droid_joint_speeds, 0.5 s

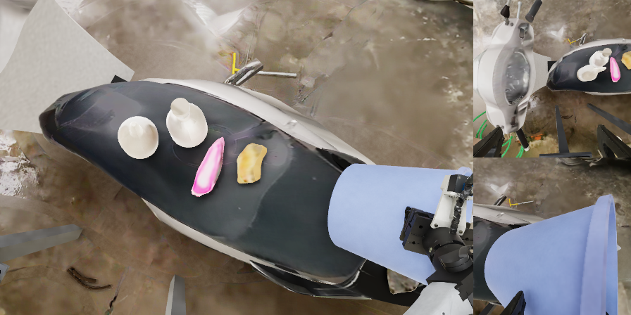R joints -36 128 114 -50 -16 -46, 462 -507 1122, 50 -2 -87, 20 -97 14, 57. L joints 12 77 99 -84 6 12, 275 271 1321, 48 -1 -87, -3 -100 -1, 93. Camera 280 -104 1853, 16 -6 -99, 44 -89 13

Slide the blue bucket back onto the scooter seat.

[0.15, -0.14, -0.20, 0.08, 0.23, 0.22, 0.47, 0.00, 0.00, 0.00, 0.00, 0.00, 0.00, 0.00]
